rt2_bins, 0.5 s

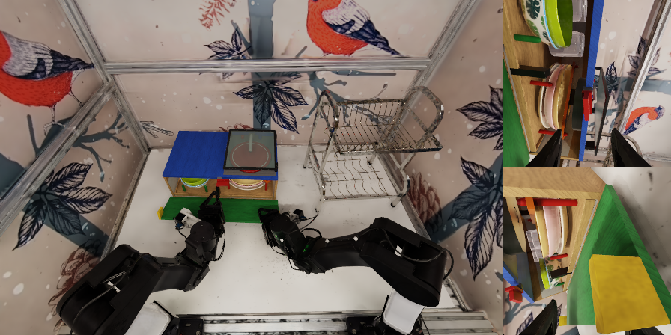R 326 23 72, 78 43 -46, -40 -22 -89, 58. L 349 180 159, 99 -6 -8, 9 8 99, 46. Camera -48 61 797, 64 0 -77, -1 -100 -1

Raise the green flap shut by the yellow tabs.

0 160 124 163 145 99 128 91 128 128 128 128 128 128 124
